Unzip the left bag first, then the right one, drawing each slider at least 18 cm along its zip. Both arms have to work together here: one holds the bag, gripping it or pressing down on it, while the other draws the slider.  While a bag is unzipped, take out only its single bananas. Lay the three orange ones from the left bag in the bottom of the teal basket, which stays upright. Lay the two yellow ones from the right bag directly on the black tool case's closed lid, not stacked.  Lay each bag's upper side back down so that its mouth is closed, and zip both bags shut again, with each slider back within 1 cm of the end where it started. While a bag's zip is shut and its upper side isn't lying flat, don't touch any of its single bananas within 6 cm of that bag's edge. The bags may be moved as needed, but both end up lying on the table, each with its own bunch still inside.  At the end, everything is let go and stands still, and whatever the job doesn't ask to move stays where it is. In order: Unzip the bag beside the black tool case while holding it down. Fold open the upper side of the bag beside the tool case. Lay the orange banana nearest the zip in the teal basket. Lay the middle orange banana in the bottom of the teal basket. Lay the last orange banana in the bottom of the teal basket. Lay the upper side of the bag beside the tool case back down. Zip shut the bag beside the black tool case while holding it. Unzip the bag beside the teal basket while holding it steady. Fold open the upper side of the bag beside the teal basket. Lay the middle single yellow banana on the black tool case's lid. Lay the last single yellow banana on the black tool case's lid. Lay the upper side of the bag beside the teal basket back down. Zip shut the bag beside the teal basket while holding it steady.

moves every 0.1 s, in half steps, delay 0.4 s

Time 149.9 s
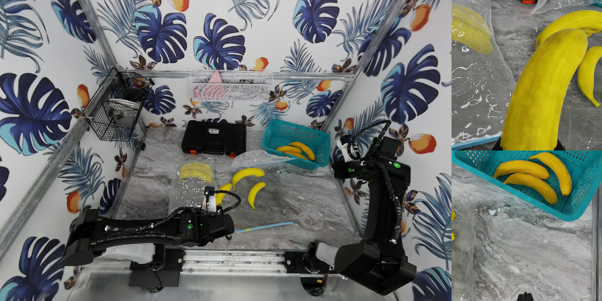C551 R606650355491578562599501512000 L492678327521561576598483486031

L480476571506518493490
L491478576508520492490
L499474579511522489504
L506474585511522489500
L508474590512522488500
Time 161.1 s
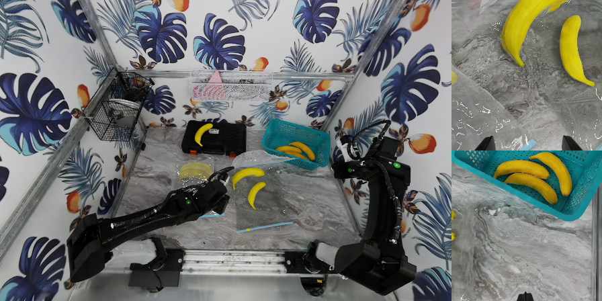C551 R606650355491578562599501512000 L501683336539574555585493448051

L575512533513498495500
L575516538513500495500
L570518546513502495500
L568520552515506494500
L560520553515506494500
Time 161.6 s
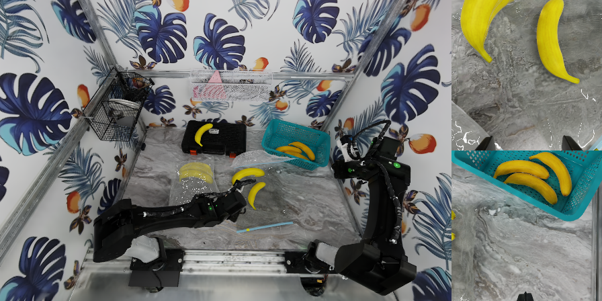C551 R606650355491578562599501512000 L514692334537576553584497446051

L549518553513506495500
L542510547511508495500
L531498532509506496500
L525498528509506496500
L519500524509506496500
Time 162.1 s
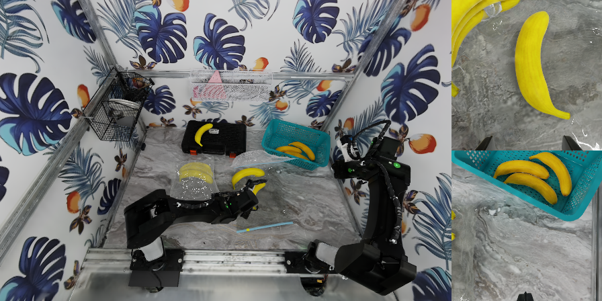C551 R606650355491578562599501512000 L527701341539574555583498444051

L515506526508506499500
L512506523506504499500
L513504521506504499500
L513502521506504499500
L513502521506504499500
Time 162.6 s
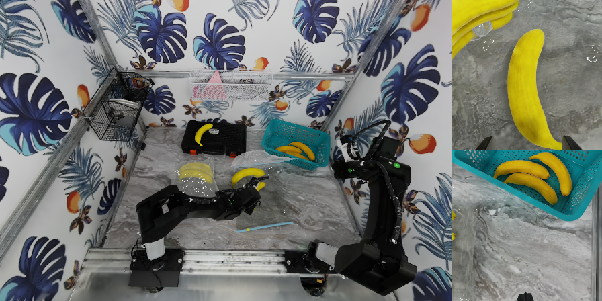C551 R606650355491578562599501512000 L532703346543570557581498441051

L511502521506504499500
L507500517
L505498511
L503494507
L502496506
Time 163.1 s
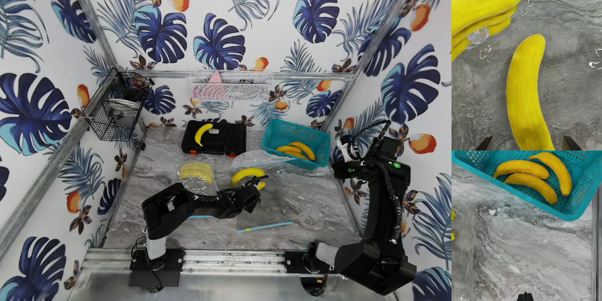C551 R606650355491578562599501512000 L534705349544569557580499439051

L501498506
L501498506
L501498506
L500498504
hold
